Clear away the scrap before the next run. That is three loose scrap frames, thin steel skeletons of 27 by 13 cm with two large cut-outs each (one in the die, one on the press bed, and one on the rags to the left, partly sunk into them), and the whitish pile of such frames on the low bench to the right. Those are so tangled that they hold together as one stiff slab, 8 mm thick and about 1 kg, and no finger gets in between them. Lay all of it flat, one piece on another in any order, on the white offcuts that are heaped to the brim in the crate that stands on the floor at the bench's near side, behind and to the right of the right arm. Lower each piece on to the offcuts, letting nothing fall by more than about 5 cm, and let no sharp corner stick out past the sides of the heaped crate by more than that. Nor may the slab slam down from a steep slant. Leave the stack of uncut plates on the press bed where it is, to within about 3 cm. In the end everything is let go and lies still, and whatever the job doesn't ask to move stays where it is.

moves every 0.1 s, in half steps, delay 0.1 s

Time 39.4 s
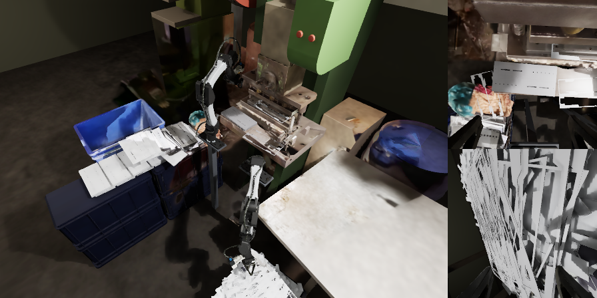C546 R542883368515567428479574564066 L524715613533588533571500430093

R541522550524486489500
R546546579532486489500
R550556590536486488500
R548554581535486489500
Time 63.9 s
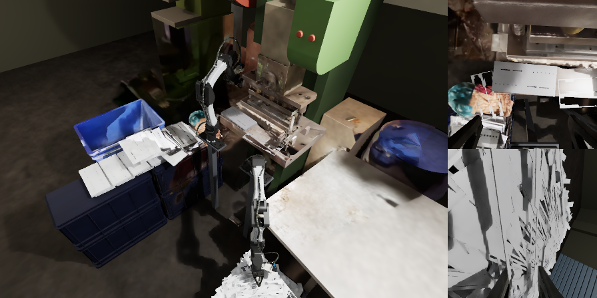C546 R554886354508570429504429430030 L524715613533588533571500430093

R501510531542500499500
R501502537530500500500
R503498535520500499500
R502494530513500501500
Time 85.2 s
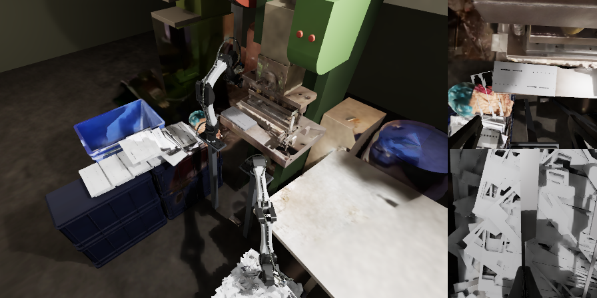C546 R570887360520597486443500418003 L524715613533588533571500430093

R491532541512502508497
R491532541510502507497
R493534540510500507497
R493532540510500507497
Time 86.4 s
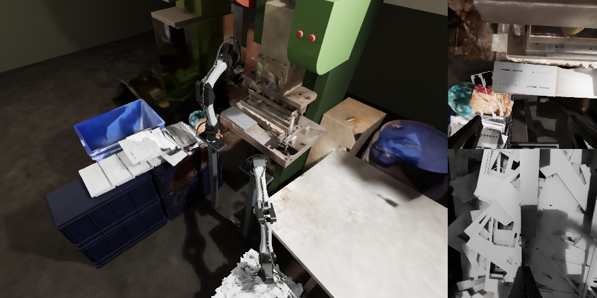C546 R569892366517598492443503418003 L524715613533588533571500430093

R501494490
R500494492
R500494492
R500494492
R501494493
R501494493
R501496493
R500496494
R500496494
hold
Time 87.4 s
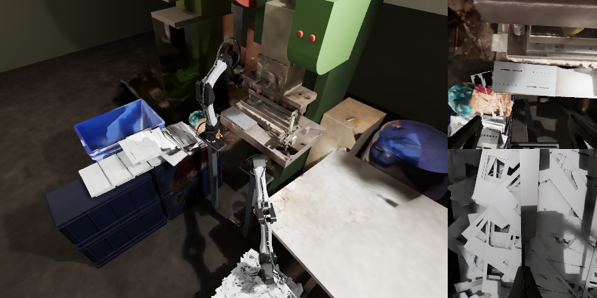C546 R569891365517598490443502418003 L524715613533588533571500430093

hold
R501500501501500501523
R501500501501500501523
R500500503501500501517
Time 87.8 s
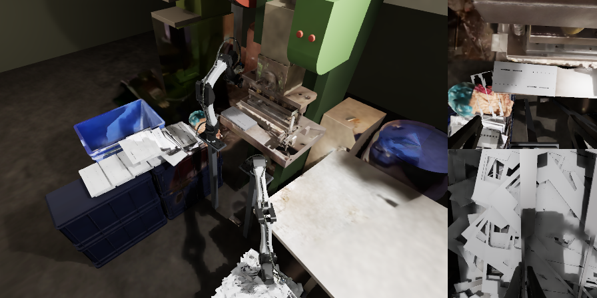C546 R569891364517598490443501418016 L524715613533588533571500430093

R499504510
R499506513
R499506513
R499506510
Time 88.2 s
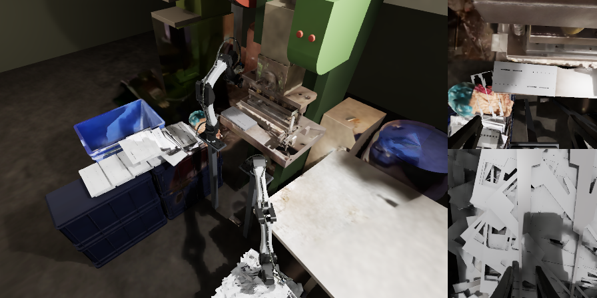C546 R569890363517598489443501418025 L524715613533588533571500430093

R499506510
R500506508
R499504507
hold
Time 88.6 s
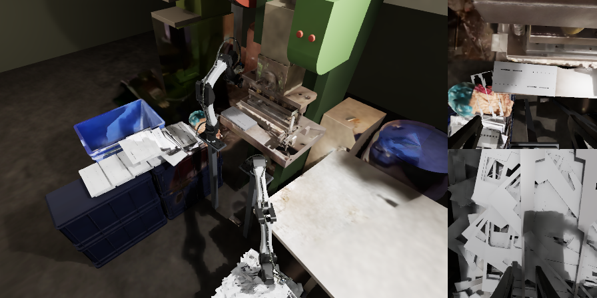C546 R569891364517598490442502418025 L524715613533588533571500430093

hold
R501498493
R503496491
R503496491
R503496491
R501496493
R500496492
R500496492
R501496493
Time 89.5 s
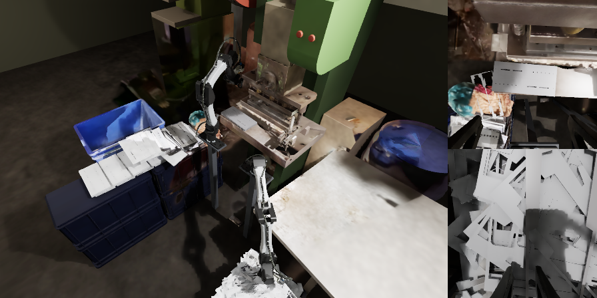C546 R569892366517598491443503418025 L524715613533588533571500430093

R500498494
hold
hold
hold
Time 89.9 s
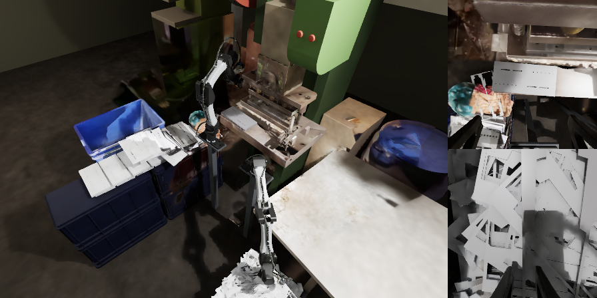C546 R569891364517598490443502418025 L524715613533588533571500430093

R499502504
R499502504
R500496497499500499500 L482518508499498501500
R501488487 L462536517494494503500
R502474477496500499500 L440566532492492506500
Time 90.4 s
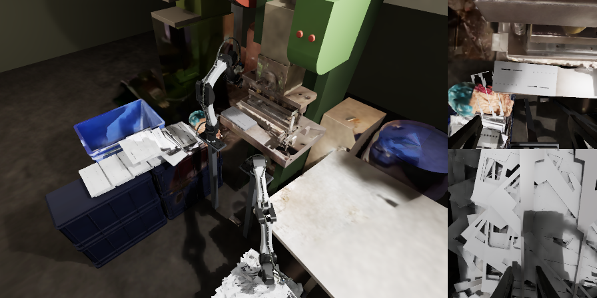C546 R569891364517598490443501418025 L523717613532589533572499431093

R503460465493500499500 L435580543490492507500
R505442466493498499500 L434594556488496507500
R507418457491496497500 L436600569488498507500
R514386459490490499500 L443614584485498510495
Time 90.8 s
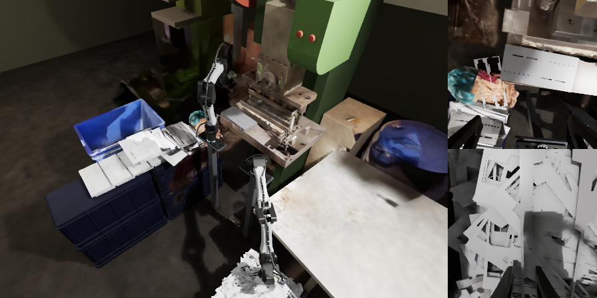C546 R569889364517598491443502418025 L510730620524593528578498438093

R521366460490486499500 L449622592482500510495
R528346488493478499500 L454624596483500512460
R534338513496472499500 L451624599485500513460
R535336541497468500500 L449626598486498515467
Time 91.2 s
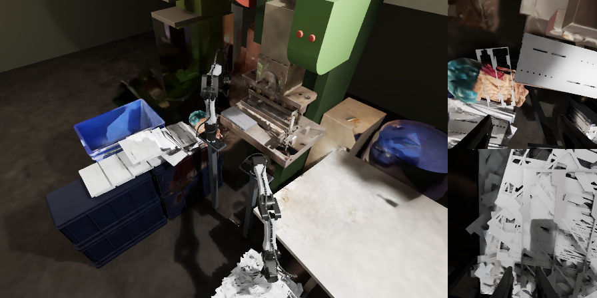C546 R571870364517598492447503415025 L501750634518597516581495442062

R537336551496466499500 L447626598486498515487
R537338560496466499500 L447622601489498514493
R536340564494466497500 L445618605492496514500
R535342568493466496500 L445618599493496516500
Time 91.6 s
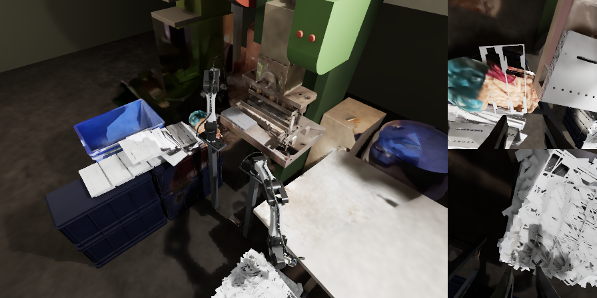C546 R576845374517599496460503409025 L493772648511599506583494444039

R532344577493466496500 L445622594492496517500
R532348585494466495500 L450622577492496514500
R531352595496468496500 L454622564492496514500
R531354601496468493500 L460610542493498510500
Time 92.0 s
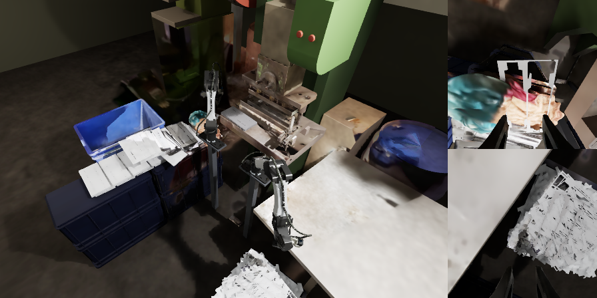C546 R581820385518598494474499403025 L486792663504600502585497447039

R530358608496468493500 L468598531495498509500
R528360611496468493500 L478576518497500506500
R528364617496470493500 L486560509
R525376617496470493500 L490536505
